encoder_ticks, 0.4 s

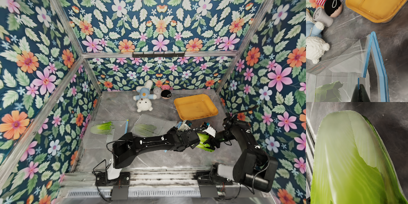R joints -20 73 49 -76 -39 -75, 178 -257 131, 6 63 -77, 81 -48 -34, 72. L joints -74 112 91 -48 -48 -20, 247 -76 162, 78 1 -62, -43 -72 -55, 2. Camera -124 52 890, 64 1 -77, 0 -100 -1
1826,2883,2604,1185,1609,1195,72,1211,3328,3081,1498,1505,1815,2

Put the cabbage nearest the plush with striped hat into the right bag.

1817,2837,2561,1142,1589,1226,67,1211,3328,3081,1498,1506,1815,0
